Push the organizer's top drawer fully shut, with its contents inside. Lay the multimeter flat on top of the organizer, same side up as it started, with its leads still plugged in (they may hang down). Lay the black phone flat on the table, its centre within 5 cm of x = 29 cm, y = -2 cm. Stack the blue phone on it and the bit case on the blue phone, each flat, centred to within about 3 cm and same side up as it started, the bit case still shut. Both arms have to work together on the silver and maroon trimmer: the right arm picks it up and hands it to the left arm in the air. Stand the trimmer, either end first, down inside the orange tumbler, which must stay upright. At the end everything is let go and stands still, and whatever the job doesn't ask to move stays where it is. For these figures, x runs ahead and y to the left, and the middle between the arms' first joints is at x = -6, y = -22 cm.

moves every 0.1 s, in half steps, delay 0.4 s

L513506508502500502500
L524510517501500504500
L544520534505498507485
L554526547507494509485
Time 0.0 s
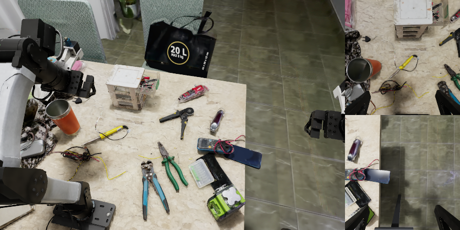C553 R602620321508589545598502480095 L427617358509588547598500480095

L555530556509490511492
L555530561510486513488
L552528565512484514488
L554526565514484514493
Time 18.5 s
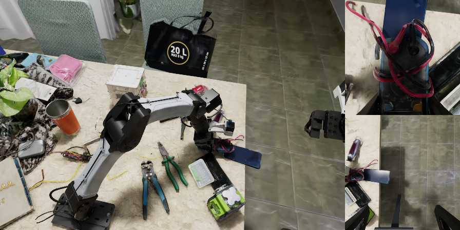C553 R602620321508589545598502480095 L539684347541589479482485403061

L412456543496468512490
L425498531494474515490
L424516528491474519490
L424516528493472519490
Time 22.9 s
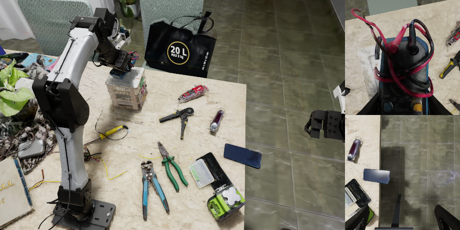C553 R602620321508589545598502480095 L450639409520591537591496460061

L488574519493496509490
L486574516493496509490
L486562514493496509490
L486548516495496509490
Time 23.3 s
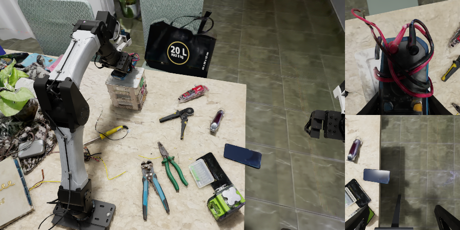C553 R602620321508589545598502480095 L451642411520591536592496460061

L486540516497496510490
L486540514497496510490
L486542514497496510490
L486542514497496510490
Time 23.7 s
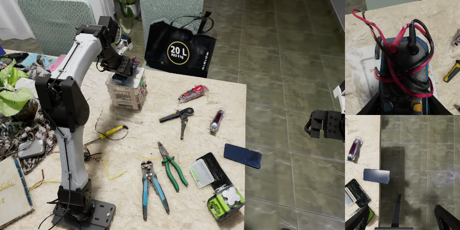C553 R602620321508589545598502480095 L451647411520592535592495460061

L489542511495496507490
L491536507493496505490
L494526503494498503490
L496512499
hold
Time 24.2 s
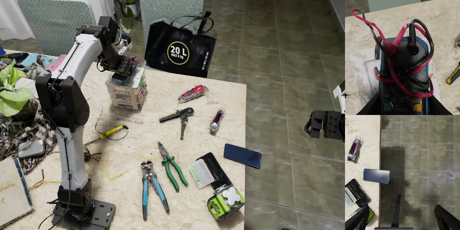C553 R602620321508589545598502480095 L450648412517592536592498461061

hold
hold
hold
hold
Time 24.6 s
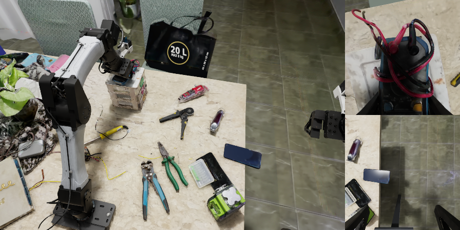C553 R602620321508589545598502480095 L449651413516593534592498462061

L498502498500500502523
L498502498498500502523
L498502498498500500521
hold
L501504496
L501502496
L501486496
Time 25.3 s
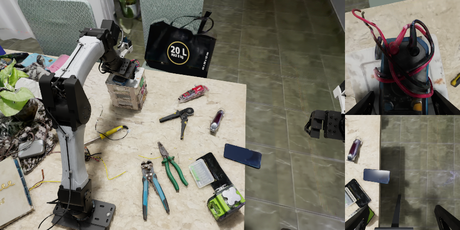C553 R602620321508589545598502480095 L449651413516592535592498462083

L501470496
L503440480
L503420460496498499500
L522448436492492499500
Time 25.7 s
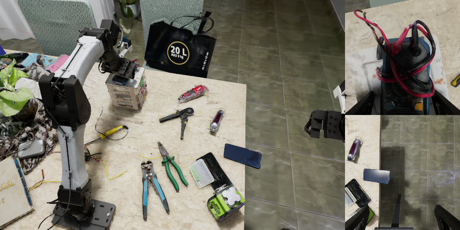C553 R602620321508589545598502480095 L449651413516593534592498462083

L540482421488488496500
L554514406484486496500
L549498434495490495500
L549480450505488493500
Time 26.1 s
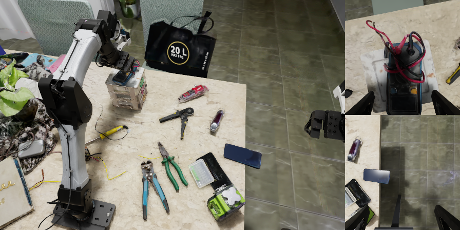C553 R602620321508589545598502480095 L449640412516591538593498464083

L548480456509484493500
L554492440505482493500
L546488454507486495500
L550488454507486493500
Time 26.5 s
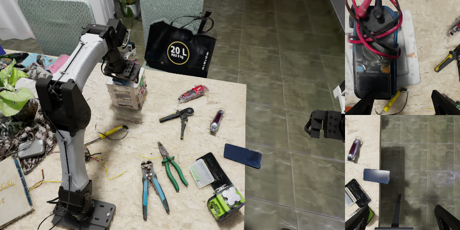C553 R602620321508589545598502480095 L457646399515595527595494468083

L548490454507482493500
L554498440503480492500
L545492451505484493500
L547492452505484493500
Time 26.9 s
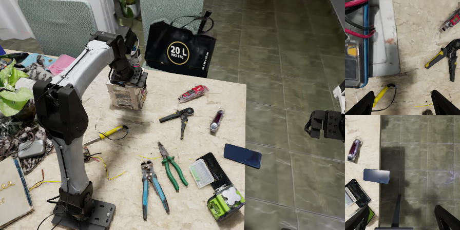C553 R602620321508589545598502480095 L464648391515596525596492475083

L545496449505482493500
L550502438503480492500
L543496449503484492500
L545494451503484492500
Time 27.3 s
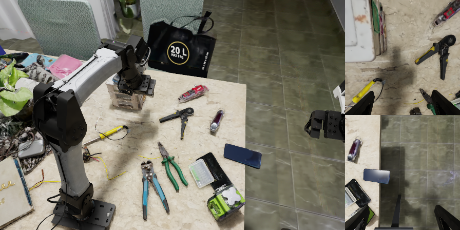C553 R602620321508589545598502480095 L472651382515596524598490482083

L545496451503480490500
L548504438501480492500
L539500447503484492500
L541498449503482492500
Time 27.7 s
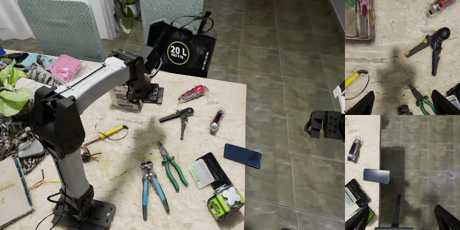C553 R602620321508589545598502480095 L479654374515596522599487489083

L541500447503480492500
L546504437501478492500
L537500448501484494500
L537500448501482492500
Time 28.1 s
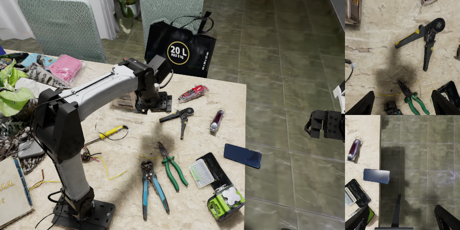C553 R602620321508589545598502480095 L487657365515597521599485496083

L539502449501480492500
L544508437501480492500
L537502446501484494500
L537504448501482494500
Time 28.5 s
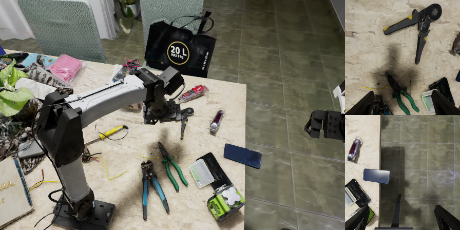C553 R602620321508589545598502480095 L494660357516597519599483504083

L539508449499480494500
L544516439499478494500
L535518446499484496500
L533526446496484498500
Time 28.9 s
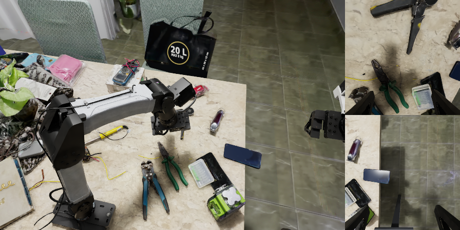C553 R602620321508589545598502480095 L501662348517597519598481511083

L535530448494480499500
L542536439494480499500
L533530448496484501500
L537524448496484498500
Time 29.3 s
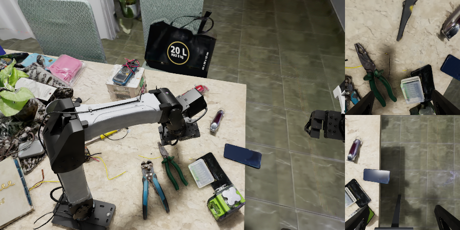C553 R602620321508589545598502480095 L509663339520596518596477518083

L536520452496482498500
L540518453498482498500
L540516453498484498500
L528508469501488496500
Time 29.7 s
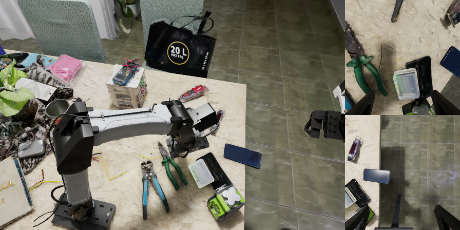C553 R602620321508589545598502480095 L515668330519597516594478525083

L519510480501488496500
L514514488502490498500
L512520485502492500500
L510522483
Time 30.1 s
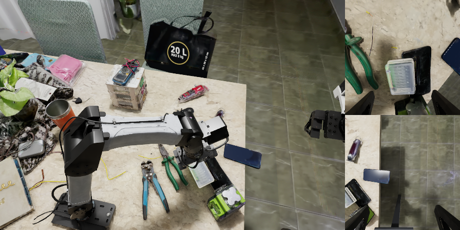C553 R602620321508589545598502480095 L521671323519597514592477532083

L508518483
L506516487
L504516486502498502500
L504518486
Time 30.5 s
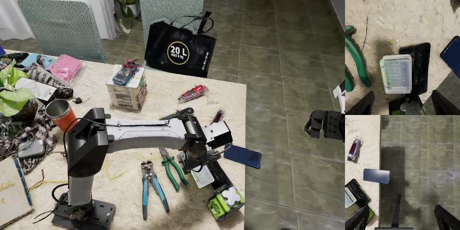C553 R602620321508589545598502480095 L524673321520597514590476537083

L502516488
L497512490
L495508491
L495506493
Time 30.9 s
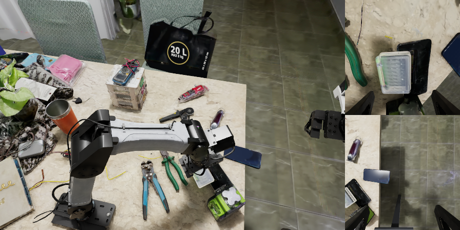C553 R602620321508589545598502480095 L526675320520597514589476538083

L493506493
L493506493
L493506495
L492506497
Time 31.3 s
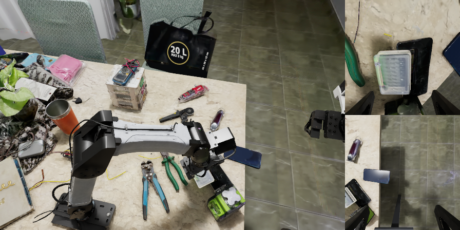C553 R602620321508589545598502480095 L526676319520597514589475539083

L492506499
L492504499
L496502499
hold
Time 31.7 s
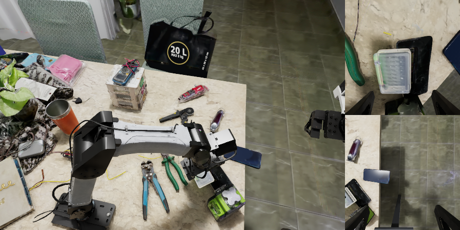C553 R602620321508589545598502480095 L526676319520597515589476538083

hold
hold
L496508498
L494518497
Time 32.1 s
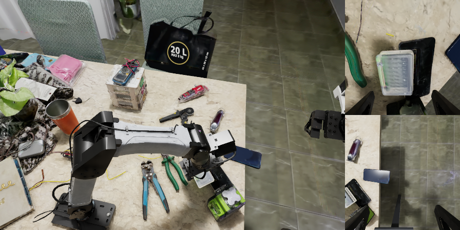C553 R602620321508589545598502480095 L525677319519597516590477538083

L494532497
L500534500
L506530503
L510524503503500494500
L514522504
L513520506
L513520506
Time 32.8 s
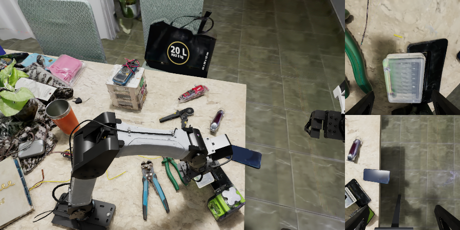C553 R602620321508589545598502480095 L523682318517597515590478538083

L512522504
L509522505
L509520505
L508514503
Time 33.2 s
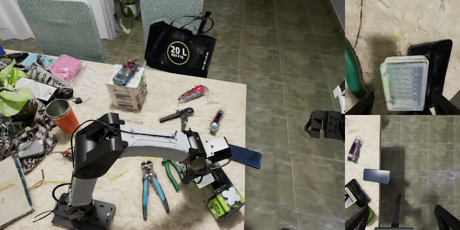C553 R602620321508589545598502480095 L524685318518597516590477537083

L506508503
L504506502
L504504502
L504504502
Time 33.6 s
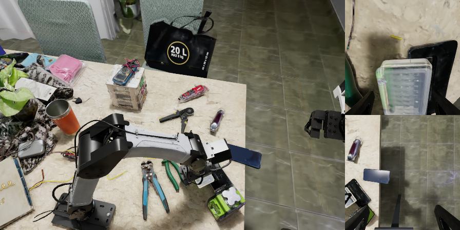C553 R602620321508589545598502480095 L525688318518597516590477537083

L504504502
L502504502
hold
hold
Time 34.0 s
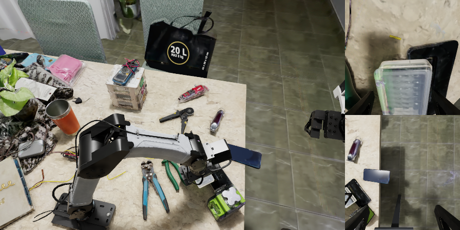C553 R602620321508589545598502480095 L525688318519597516590476537083

hold
hold
L500500502500498500460
L500500502500498500460
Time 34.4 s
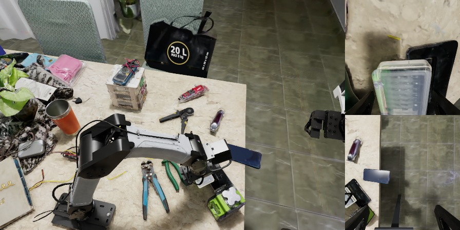C553 R602620321508589545598502480095 L525688318519597516590476537083

L500500502500500500460
L500500500500500500460
L500500500500500500460
L500500500500500500460
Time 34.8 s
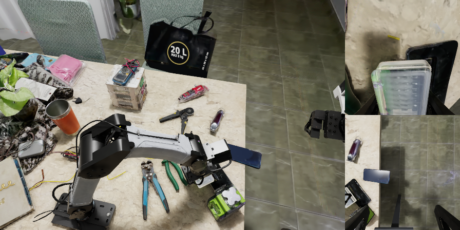C553 R602620321508589545598502480095 L525688319519597516590476537063

R488510502500496500500
R475520503500494500500
R453540506502488500500 L500488500
R439548506504484499500 L500478500
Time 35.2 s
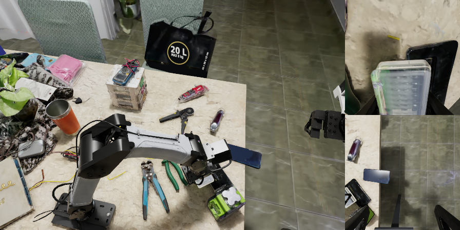C553 R602620321508589545598502480095 L525688319519597516590476537063

R438548508506484499500 L500468500
R440546514508484497500 L490446503
R441546519510486497500 L481424506
R439550520510486497500 L477404507
R459532517510492499500 L487404508501500490490
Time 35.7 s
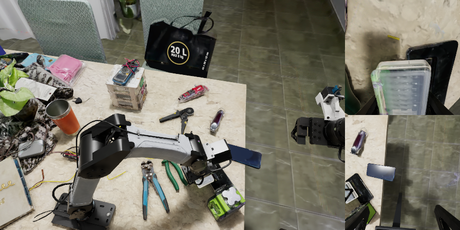C553 R592628320502590544599503490095 L525688318518597516590477537063

R461530519510492499500 L466418516501500490490
R455534520510490499500 L445440517501502492490
R437548516508486499500 L419454518501502494490
R456534512508490499500 L438460510501504494490
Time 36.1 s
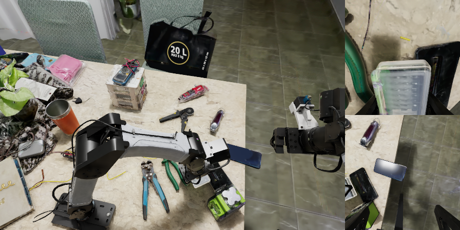C553 R582637321497590544600503501095 L521683318516598515590479538063

R458532517510492499500 L444460511501504492490
R453534518512492500500 L444460509501506490490
R437548516510486499500 L428462513499506490490
R456534514508492499500 L448462511499504490490
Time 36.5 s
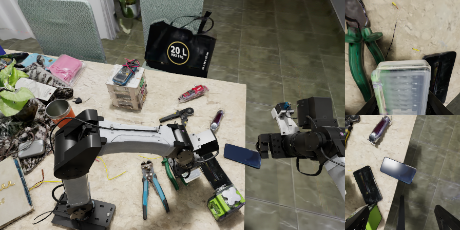C553 R573645322493589544599503510095 L509679321514598516590480540063

R457532519510492499500 L450462510499506490490
R453536522510492499500 L443468507499508492490
R437554518508486501500 L424470508499506492490
R454542516506492501500 L447468507499506490490
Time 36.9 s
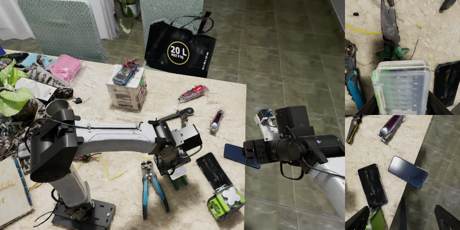C553 R564652323489589545598503519095 L498676324514597517589480540063

R455540518508492501500 L449468506499508490490
R449538522510490501500 L443472505499510492490
R435552520508486501500 L425474506499508494490
R452542516506490501500 L445474503501508492490
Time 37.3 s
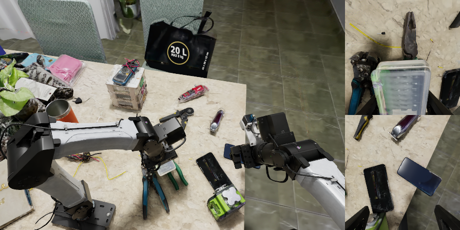C553 R556659324486588545596502527095 L487674326515597517589479541063

R451540518508490501500 L445474501499510494490
R449540520510490501500 L439476502499510494490
R435552518510486501500 L423476506499508494490
R452542514506490501500 L443476501501510494490
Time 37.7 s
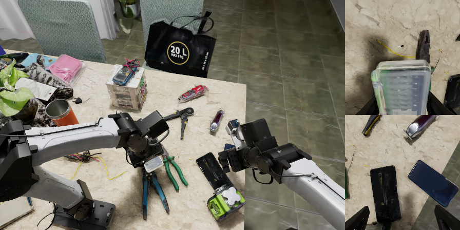C553 R547667325482588545594502535095 L476673328515597517588479542063

R464538515508494501500 L446478497499512494490
R471536518510496503500 L441480501499514494490
R470550514508496501500 L425480502499512494490
R477542509 L444480499501512494490
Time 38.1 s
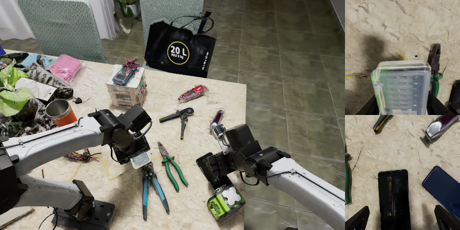C553 R539674325478587544591501542095 L464671331515597518588479543063

R485520510 L448480495501516494490
R493502511508502503500 L448480497501516494490
R497500508506502503500 L441480501501514494490
L450480500503514494490
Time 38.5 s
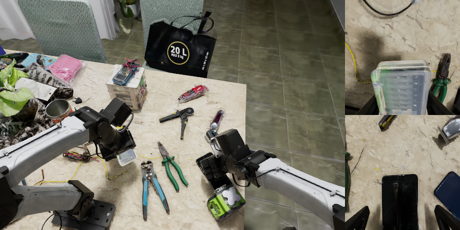C553 R535681326477587544589501545095 L452669333514597517587479544063

R502504500 L478482495503516492490
R502504498 L486480498503516490490
L488480500505514491490
L483478504507510491490
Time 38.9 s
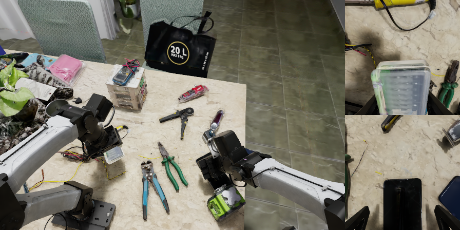C553 R534681328475585547589501545095 L442669334514598515588481544063

L489476505507510491490
L493476505507510491490
L495476507507508491490
L497474510509508491490
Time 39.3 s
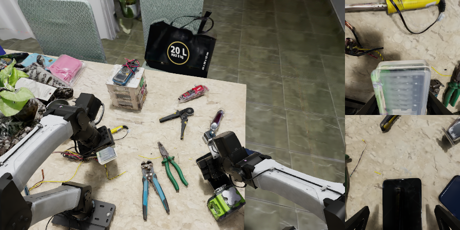C553 R534682328476585547589501545095 L437669333514598513589482542063

L496472512509508491490
L500472512509508491490
L504474513509506491490
L511476511509506491490
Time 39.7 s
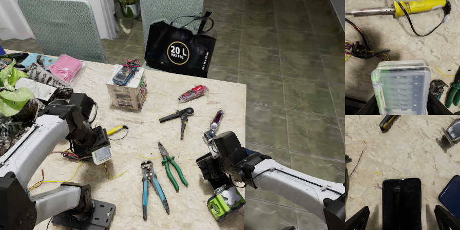C553 R534681328476585547590501545095 L434669333515598513589481541063

L513476510509506491490
L513476510509504491490
L513476512509504491490
L509478509509502493490
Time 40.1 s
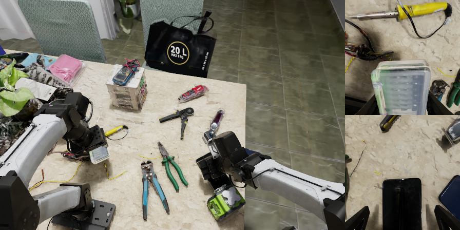C553 R534681328476585547589501545095 L432668334515598513590481540063

L507484507507502495490
L504492502
hold
hold
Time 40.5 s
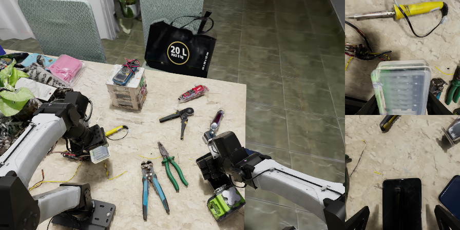C553 R534681328476585547589501545095 L433667334518597514590478539063

hold
hold
R500516500
R500530500
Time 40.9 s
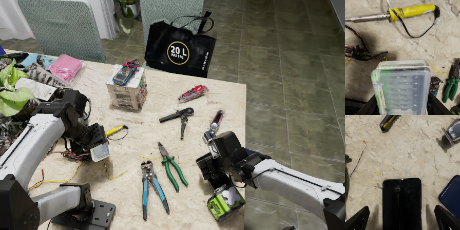C553 R534681328476585547589501545095 L434666334519597515590476538063

R500530500
R498530504
R495524507
R495522509504502502500
R495522507
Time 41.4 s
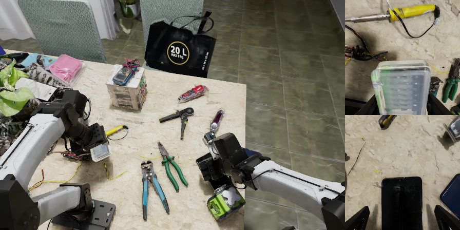C553 R535685327476586546589501545095 L434666334519597515590476538063

R495520507
R497520510
R497520508
R499516506
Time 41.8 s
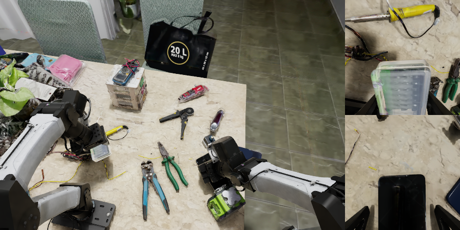C553 R535688327476585546590501545095 L434666334519597515590476538063

R499510506
R497506508
R499504506
R499506504
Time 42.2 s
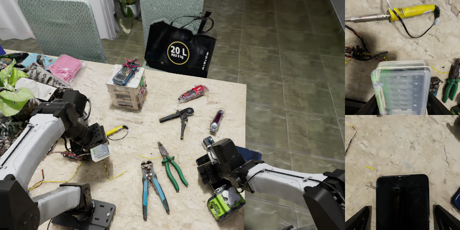C553 R535691327476585547590501544095 L434666334519597515590476538063

R499506504
R499506504
hold
hold
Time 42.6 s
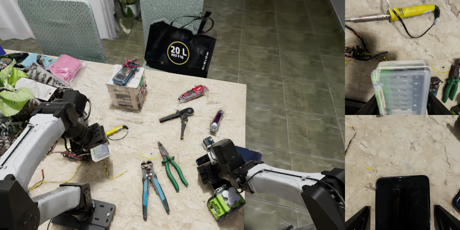C553 R534691327476585548590501544095 L434666334519597515590476538063

hold
hold
hold
R502502498500500498460
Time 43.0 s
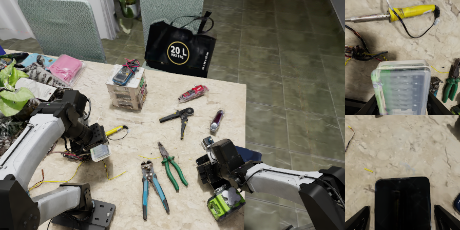C553 R534692328476584548590501544095 L434666334519597515590476538063

R502502498500500498460
R502502498500500498460
R504502499500500498460
R504502499500500498460
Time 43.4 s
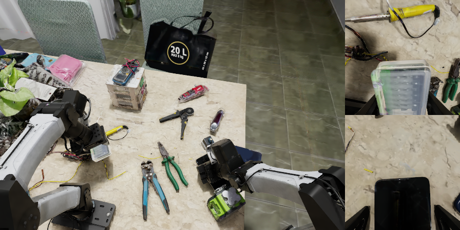C553 R534692328476584548590501544076 L434666334519597515590476538063

R504502499500500498460
R504502499
R504502499
R499496506
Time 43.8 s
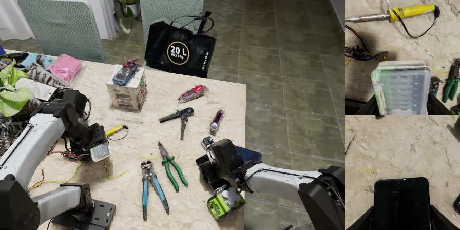C553 R534692328475584548590501544076 L434666334519597515590476538063

R494492513
R491488523
R488486531
R486484530
R487482526
R489482521
R489474521
R487464523
